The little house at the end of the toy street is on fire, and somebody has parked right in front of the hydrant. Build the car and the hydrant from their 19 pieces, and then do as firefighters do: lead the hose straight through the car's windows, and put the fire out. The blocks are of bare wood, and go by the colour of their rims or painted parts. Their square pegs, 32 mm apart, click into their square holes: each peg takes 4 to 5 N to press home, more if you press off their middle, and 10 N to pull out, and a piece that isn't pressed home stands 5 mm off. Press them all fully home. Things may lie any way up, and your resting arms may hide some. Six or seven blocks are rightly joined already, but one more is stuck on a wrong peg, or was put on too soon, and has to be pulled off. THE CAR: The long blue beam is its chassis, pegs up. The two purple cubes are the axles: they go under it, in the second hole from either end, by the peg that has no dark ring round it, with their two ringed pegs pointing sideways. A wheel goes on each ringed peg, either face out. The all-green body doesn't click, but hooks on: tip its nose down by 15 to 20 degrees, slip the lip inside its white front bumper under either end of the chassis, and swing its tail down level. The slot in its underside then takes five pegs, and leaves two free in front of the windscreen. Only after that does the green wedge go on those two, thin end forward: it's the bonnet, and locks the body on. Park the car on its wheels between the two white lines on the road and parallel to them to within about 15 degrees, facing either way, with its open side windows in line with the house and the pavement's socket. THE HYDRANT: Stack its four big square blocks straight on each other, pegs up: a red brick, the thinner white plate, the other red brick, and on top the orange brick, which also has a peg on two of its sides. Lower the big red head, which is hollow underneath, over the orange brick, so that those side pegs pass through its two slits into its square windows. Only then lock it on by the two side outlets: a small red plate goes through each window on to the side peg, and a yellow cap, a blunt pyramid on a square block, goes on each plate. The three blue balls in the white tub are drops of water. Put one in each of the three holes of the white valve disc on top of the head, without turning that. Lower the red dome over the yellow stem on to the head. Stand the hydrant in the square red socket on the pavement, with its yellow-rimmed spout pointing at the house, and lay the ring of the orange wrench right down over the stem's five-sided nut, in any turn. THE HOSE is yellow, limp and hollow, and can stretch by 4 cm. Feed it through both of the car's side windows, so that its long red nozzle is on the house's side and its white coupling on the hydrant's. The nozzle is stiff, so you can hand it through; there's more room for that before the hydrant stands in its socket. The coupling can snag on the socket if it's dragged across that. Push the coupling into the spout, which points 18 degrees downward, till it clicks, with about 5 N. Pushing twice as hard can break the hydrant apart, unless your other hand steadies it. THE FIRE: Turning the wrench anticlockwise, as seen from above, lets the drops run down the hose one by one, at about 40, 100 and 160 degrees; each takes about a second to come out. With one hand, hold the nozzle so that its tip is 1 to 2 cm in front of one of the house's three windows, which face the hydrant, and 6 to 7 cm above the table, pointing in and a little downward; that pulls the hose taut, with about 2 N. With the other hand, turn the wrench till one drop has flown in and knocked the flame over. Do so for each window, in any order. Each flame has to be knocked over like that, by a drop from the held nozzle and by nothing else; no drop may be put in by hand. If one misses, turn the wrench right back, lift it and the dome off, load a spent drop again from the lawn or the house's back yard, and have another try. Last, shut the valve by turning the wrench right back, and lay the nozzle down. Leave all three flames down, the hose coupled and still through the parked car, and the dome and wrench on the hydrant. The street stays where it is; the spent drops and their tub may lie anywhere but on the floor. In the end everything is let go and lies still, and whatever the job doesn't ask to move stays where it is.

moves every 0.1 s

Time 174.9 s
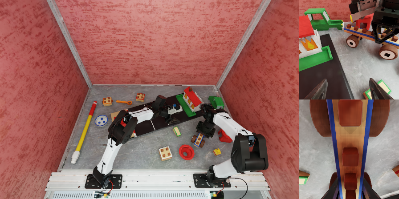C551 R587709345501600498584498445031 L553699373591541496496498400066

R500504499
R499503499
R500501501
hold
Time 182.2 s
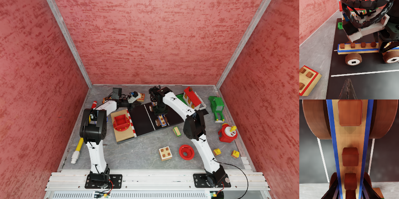C551 R521708382502600504594497534031 L486693397586542529530502405000

R495500500499499501490 L499490498
R495500500 L499494499
R494501500498499501490
R494500499
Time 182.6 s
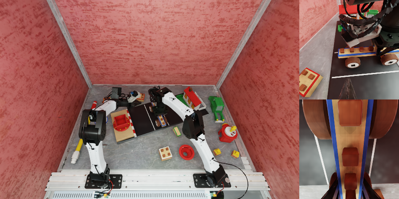C551 R521710382502600503594497534031 L486691397587541529530504405000

R494498499
R495498498498499501490
R495499498
R495499499
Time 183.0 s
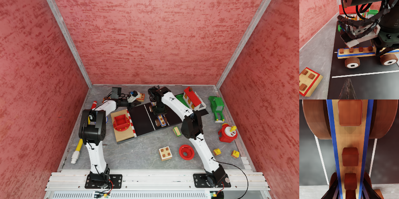C551 R520710383503600502594497535031 L486691397587541529530503405000

R496499498
R495498498
R495498498
R495498499
R495498499
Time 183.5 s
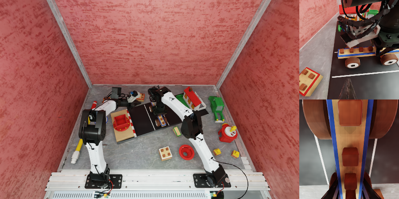C551 R520710382503600501594497535031 L486691397587541529530503405000

R495498498
R495498498
R495498498
R495498498
R495498498
R496498499
R497498500
R498499500
R498498500
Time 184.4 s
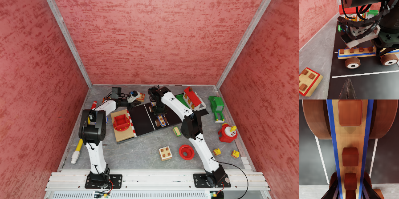C551 R520710382503600501594497535031 L486691397587541529530504405000

R498498500
R498498500
R498498500
R498498500
R498498500
R498498500
R499498501
R499498501
R499498501
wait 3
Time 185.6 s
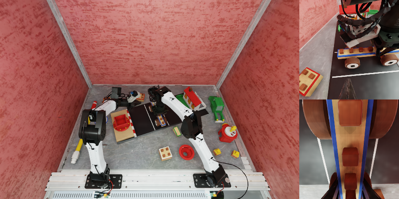C551 R520709383502600501594498535031 L486691397587541529530504405000

hold
hold
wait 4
R500500500500500500516
R500500500500500500516
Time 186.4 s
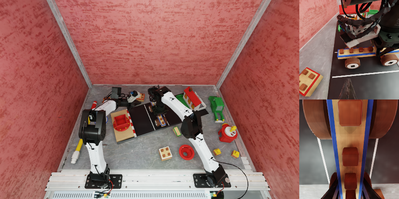C551 R520709383502600501594498535038 L486691397587541529530504405000

R500500500500500500514
hold
R501502499
R501502499
R501502499
R501502499
R501502499
R501502499
R501502499
R501502499
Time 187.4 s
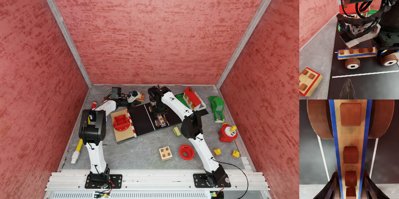C551 R520709383502600501594498535046 L486691397587541529530504405000

hold
hold
hold
hold
R499494500502500501500
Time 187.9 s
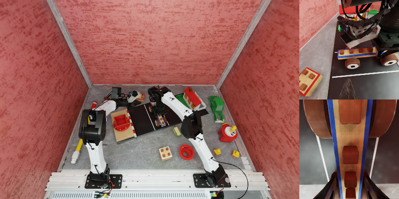C551 R520710382502600501594498535046 L486691397587541529530503405000

R499489500503500501500
R499479501506500503500
R498465504511500504500
R510457506512502505500
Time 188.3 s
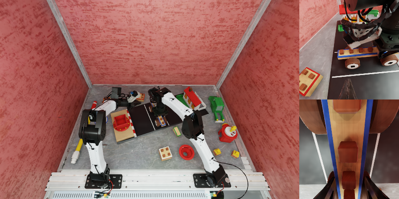C551 R521710381502600501594498535046 L486691397587541529530503405000

R520452509513503505500
R533459511512504504500
R542468514512505503500
R547475516511505501500
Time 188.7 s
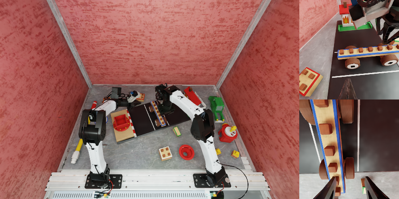C551 R531701380499600506595499531046 L486691397587541529530503405000

R532480515510503501500
R528479515511502501530
R531479513511503501530
R540477510511503501516
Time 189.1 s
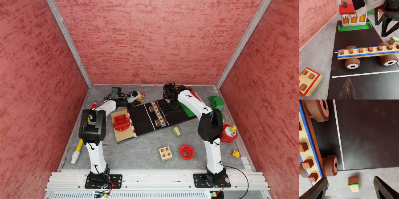C551 R541700382500600509596498528075 L486691397587541529530503405000

R533476512511503501500
R535475514512503501500
R535477513512503501500
R541478511511503501500
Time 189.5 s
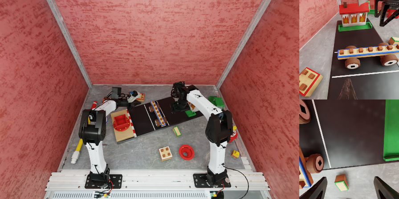C551 R551697384499599514597498524075 L486691397587541529530503405000

R532479511510503500500
R533477513511503501500
R534479511510502500500
R540480509510503500500
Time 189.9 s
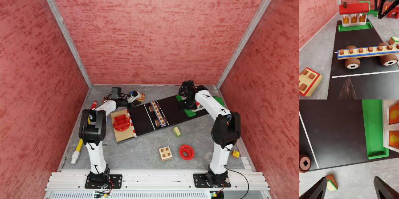C551 R564694386499598519598497519075 L486691397587541529530503405000

R532480509509502500500
R534480510510503501500
R535481510510502501500
R540482509511503501500
